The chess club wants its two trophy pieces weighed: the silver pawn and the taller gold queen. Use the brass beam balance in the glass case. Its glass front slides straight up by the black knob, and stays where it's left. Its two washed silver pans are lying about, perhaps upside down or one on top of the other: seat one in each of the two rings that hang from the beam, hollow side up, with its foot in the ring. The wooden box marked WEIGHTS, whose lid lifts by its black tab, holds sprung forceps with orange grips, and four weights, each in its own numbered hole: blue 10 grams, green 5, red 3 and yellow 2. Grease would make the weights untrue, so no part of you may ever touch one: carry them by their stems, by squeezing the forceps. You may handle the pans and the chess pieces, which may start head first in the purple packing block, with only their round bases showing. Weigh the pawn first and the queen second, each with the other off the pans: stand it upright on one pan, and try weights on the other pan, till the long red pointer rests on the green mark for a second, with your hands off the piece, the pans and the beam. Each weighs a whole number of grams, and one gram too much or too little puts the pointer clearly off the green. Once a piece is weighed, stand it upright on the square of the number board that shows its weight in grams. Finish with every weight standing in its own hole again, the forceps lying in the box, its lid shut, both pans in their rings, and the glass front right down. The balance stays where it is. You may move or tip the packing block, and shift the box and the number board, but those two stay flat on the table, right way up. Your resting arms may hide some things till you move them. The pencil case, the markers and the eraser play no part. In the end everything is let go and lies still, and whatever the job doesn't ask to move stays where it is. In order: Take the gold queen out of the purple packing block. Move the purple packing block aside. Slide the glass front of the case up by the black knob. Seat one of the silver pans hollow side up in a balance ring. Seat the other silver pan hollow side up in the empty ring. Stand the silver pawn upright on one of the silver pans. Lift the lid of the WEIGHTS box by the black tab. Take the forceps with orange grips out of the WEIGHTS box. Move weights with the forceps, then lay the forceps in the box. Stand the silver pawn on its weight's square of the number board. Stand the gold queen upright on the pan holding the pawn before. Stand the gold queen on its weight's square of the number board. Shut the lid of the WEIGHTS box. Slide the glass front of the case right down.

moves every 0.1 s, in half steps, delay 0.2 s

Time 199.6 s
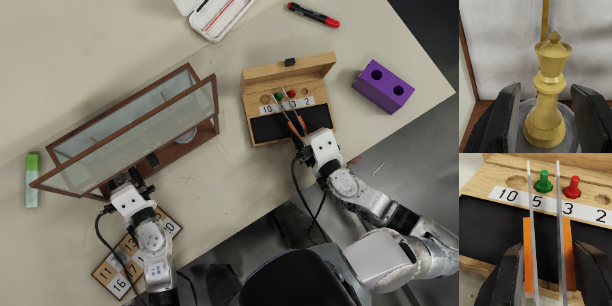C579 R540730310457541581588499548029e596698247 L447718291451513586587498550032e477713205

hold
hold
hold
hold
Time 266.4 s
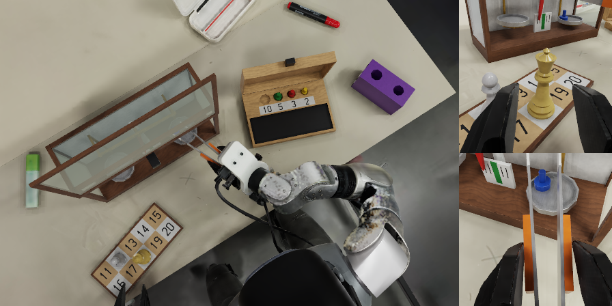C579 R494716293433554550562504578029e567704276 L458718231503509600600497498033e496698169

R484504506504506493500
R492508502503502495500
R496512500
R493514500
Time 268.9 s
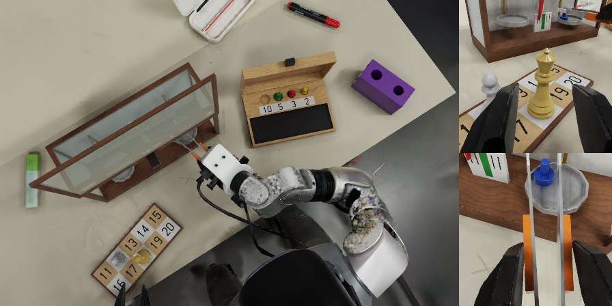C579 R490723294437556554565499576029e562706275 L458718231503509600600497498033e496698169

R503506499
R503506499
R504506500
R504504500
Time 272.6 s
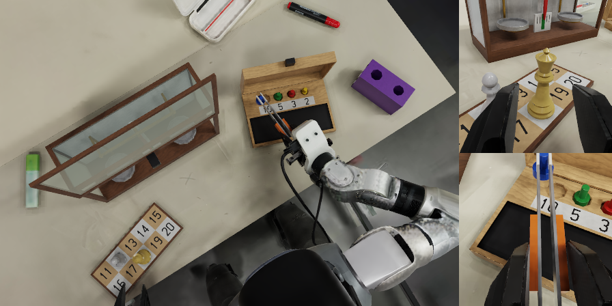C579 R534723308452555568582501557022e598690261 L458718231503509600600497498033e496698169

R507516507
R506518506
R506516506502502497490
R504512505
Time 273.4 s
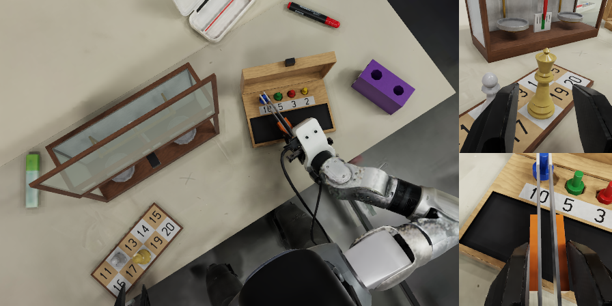C579 R535727309454557568583500556022e597692260 L458718231503509600600497498033e496698169

R503500502
hold
hold
hold
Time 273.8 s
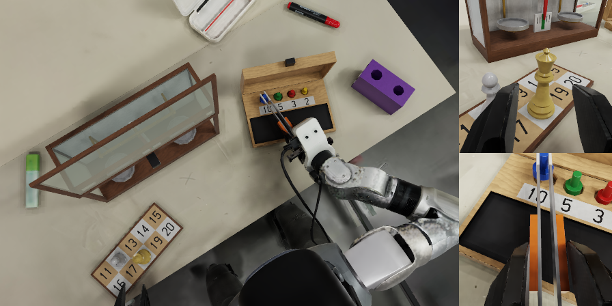C579 R535727309454556569583499556022e597692261 L458718231503509600600497498033e496698169

hold
R503506502
R502510504
R501510506
R499508502
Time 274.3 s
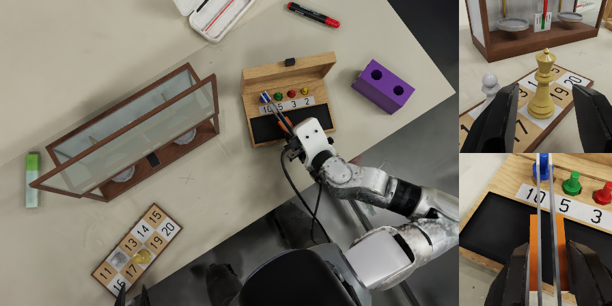C579 R535728310455556569583499555022e597692260 L458718231503509600600497498033e496698169

hold
R496504500
R496510500
R497508501
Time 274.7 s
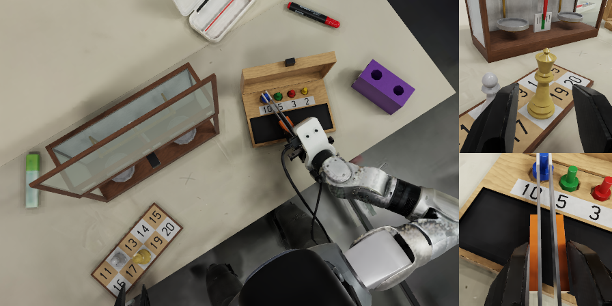C579 R536729310455557569583499555022e597693260 L458718231503509600600497498033e496698169

R500504500
hold
hold
R497500501
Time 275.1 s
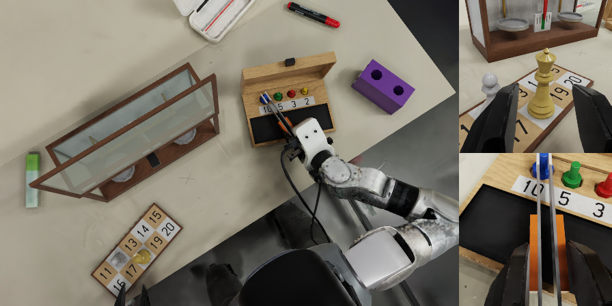C579 R535730310455557569583499555022e597693260 L458718231503509600600497498033e496698169

R497502501
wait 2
R498500499501500503514
R498500499499500502506
hold
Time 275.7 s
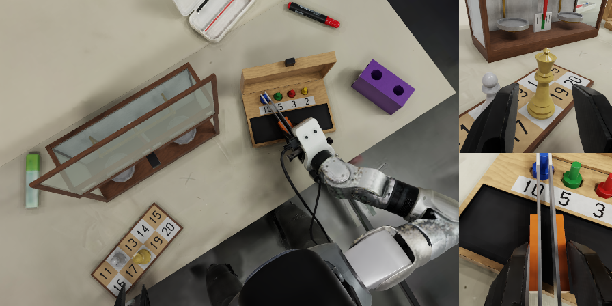C579 R535730310455556569583499555022e597693260 L458718231503509600600497498033e496698169

hold
hold
hold
hold
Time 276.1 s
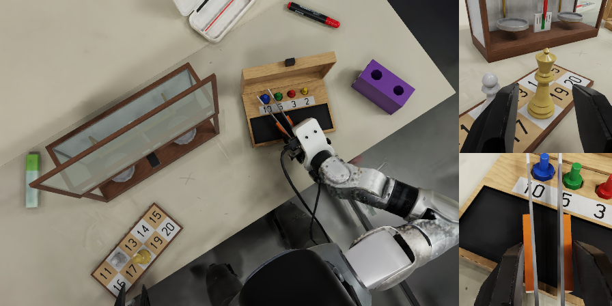C579 R535730310454556569583499555029e597693260 L458718231503509600600497498033e496698169

R500480500
R502460501502496501500
R501458503502484501500
R503472502502474501500
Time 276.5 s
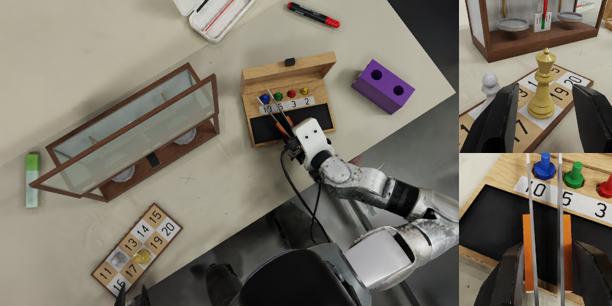C579 R535728310454556568583499557029e598691260 L458718231503509600600497498033e496698169

R505486503502466501500
R509492508502462501500
R510492514504460500500
R509492515504458500500
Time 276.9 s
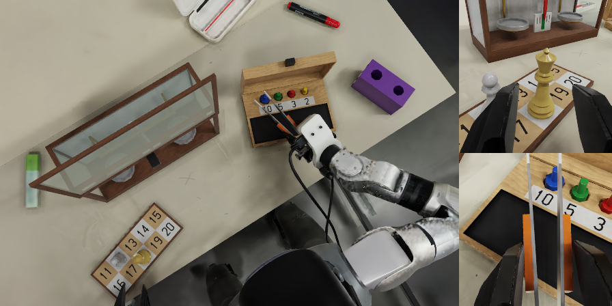C579 R536725309442557558570500571029e600685262 L458718231503509600600497498033e496698169

R509494515504460500500
R512496515504458500500
R512496515504458500500
R512496515503458499500
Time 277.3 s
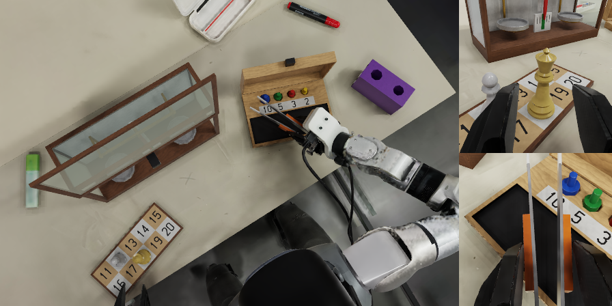C579 R537725310428556541550501587029e601681264 L458718231503509600600497498033e496698169

R513502513501458498500
R514504511502458497500
R517506511502458497500
R516508508499460497500
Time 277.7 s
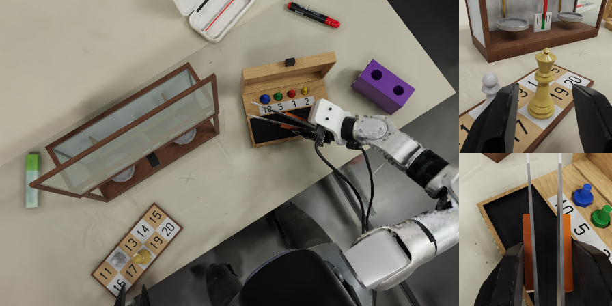C579 R537724312419555521525500597029e599681268 L458718231503509600600497498033e496698169

R518512509498460499500
R519512507498460499500
R522514507499458497500
R523514505499458497500
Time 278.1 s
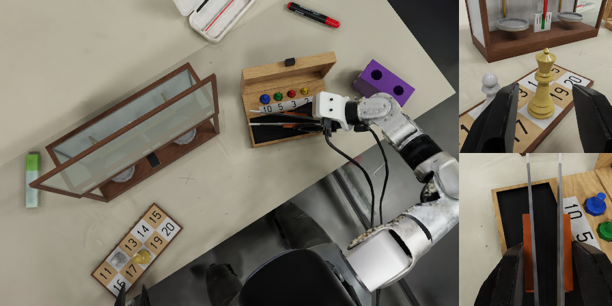C579 R538725313416555502502500600029e594684272 L458718231503509600600497498033e496698169

R518514505499474497500
R518512502499490494500
R512506500
R503500502
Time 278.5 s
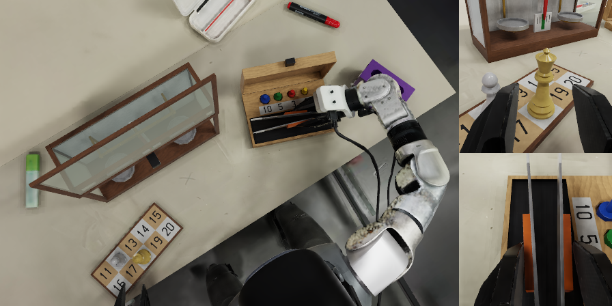C579 R540727314418555484481500598029e587688278 L458718231503509600600497498033e496698169

R502498504
R502496504
R502496504
R502496504
R501496503
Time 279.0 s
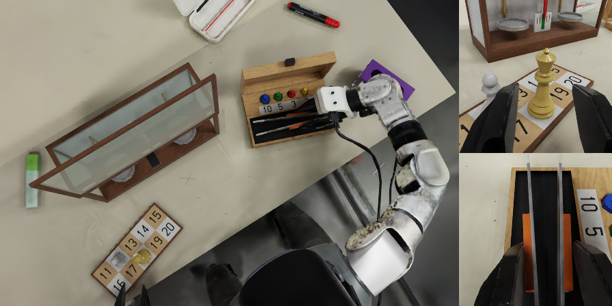C579 R541727314419556483480501598029e587688278 L458718231503509600600497498033e496698169

hold
hold
hold
hold
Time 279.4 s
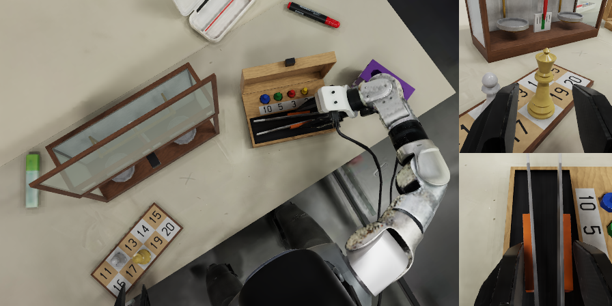C579 R541727314419556484480500598029e587688278 L458718231503509600600497498033e496698169

hold
R503508502
R506516502502500497500
R508522503
R508524498502498494500
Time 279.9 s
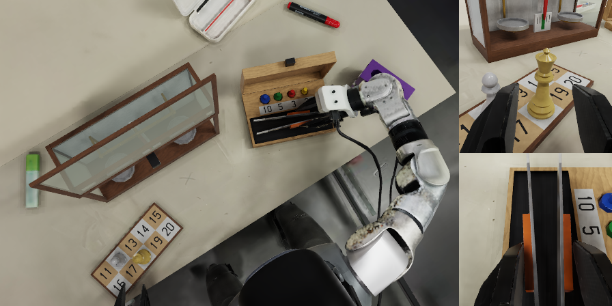C579 R541727315418555485481500598029e587688278 L458718231503509600600497498033e496698169

R506524499
R502522497
R500524496
R500518496
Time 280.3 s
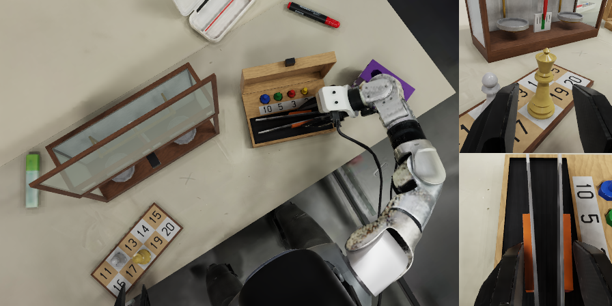C579 R542730315419557485481499598029e586689279 L458718231503509600600497498033e496698169

R500512496
R500508496
R499506494
R499506494499498497510
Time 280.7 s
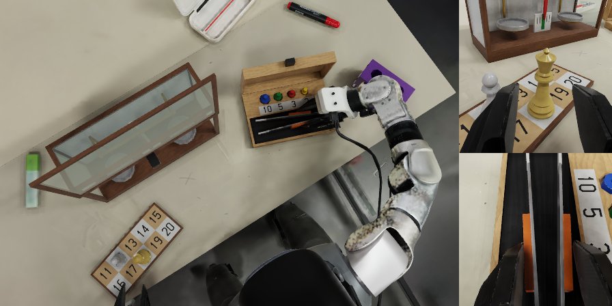C579 R542731315419557485481499598029e585690279 L458718231503509600600497498033e496698169

R499506494499498497510
R500506496499498497506
R504506498
R504504498
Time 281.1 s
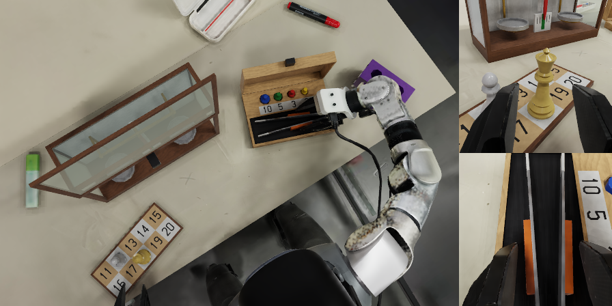C579 R542731314420558484480499598038e585690279 L458718231503509600600497498033e496698169

hold
hold
hold
hold
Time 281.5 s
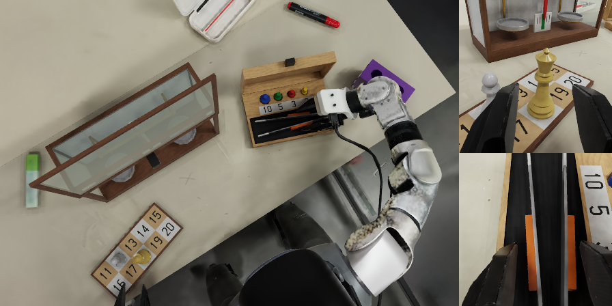C579 R542732314420558484480500598038e585690279 L458718231503509600600497498033e495698169

hold
R500474500 L505478537499500502507
R499448502500502500500 L509456575498498503507
R495442504501512503500 L518450595498504503500
R488450507500520507500 L521458590498508499500
R487458506502524508500 L517468580499508497500
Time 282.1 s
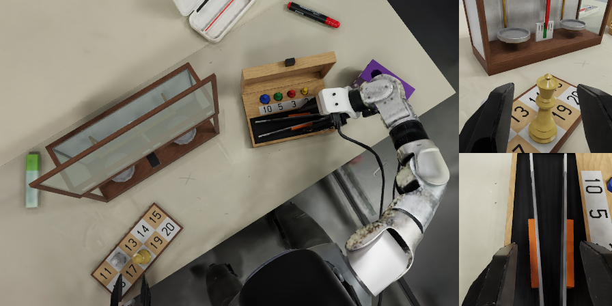C579 R543727314421560485481500598038e589687277 L459712241502510599600499498040e493698169

R488458511505526508500 L518470578500508496500
R487460513505528508500 L518470578502510494500
R487462513505530508500 L520470577502510494500
R489464514506532509500 L523468572497502493500
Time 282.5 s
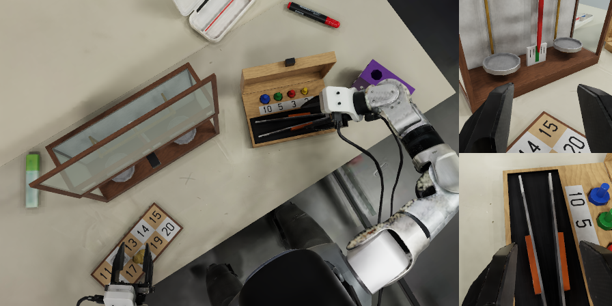C579 R543723314419559495494500600038e594682274 L461707253506510599600498494040e486698171

R489464514506532509500 L525464568493496496500
R487462516506530509500 L529460566492492497500
R489462517506532509500 L532454561491486499500
R490462515506532509500 L534452558488478500500
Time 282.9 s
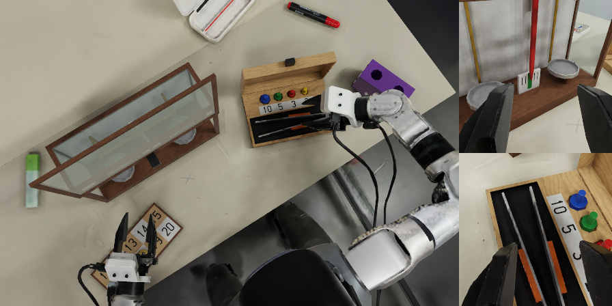C579 R541719315418556513514499599038e598677270 L464699267506511599600497495040e476700179

R490466515506530509500 L534458548486478500500
R489462517509534508500 L535460542482474503500
R491462518509540508500 L534460539477470502500e428466615
R491470513506528506500 L529478526483480501500e449468586
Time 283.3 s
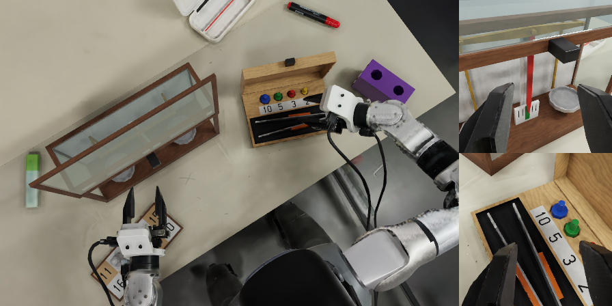C579 R541715316420554527531498595038e600674267 L468690276493514599600497508040e468700189

R490468515507528507500 L517508506485492497500
R495470516507536507500 L499518497491496496500
R495468516506542509500
R495468516506544509500 L498494503
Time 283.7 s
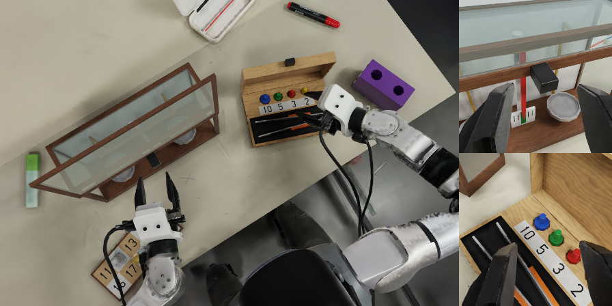C579 R539712318426551544548496587038e602673265 L472687280483523596598499518040e460696201

R494470517506544509500 L497492505
R494470517506546509500 L495494504
R495472516506546509500 L496496502
R497480512505546508500
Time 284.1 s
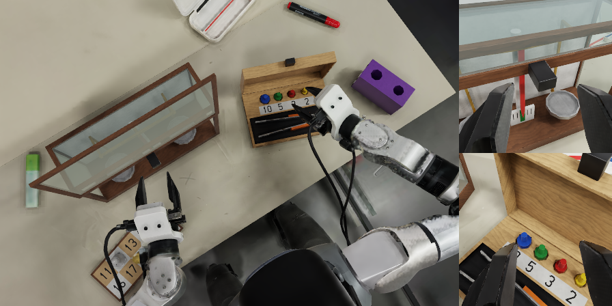C579 R538705321439544566572495569038e601675265 L472687280483523596598499517040e460696202

R497480515505544508500
R497482515503544507500
R497486515504542505500
R499490513502538504500
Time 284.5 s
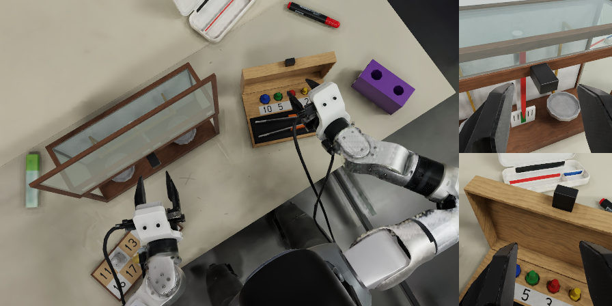C579 R536700324456537582588498548038e598679269 L472686281483523596598499518040e460696202

R501494510502530501500
R502496508500524500500
R501494510503520499500
R500490512503520502500
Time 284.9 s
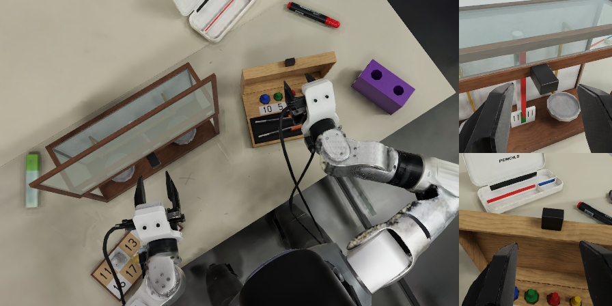C579 R535698326472535589595500530038e593684274 L472686281483523596598499518040e460696202

R501490513503522502500
R502490511504518500500
R502494508503512499500
R504496505504506498500
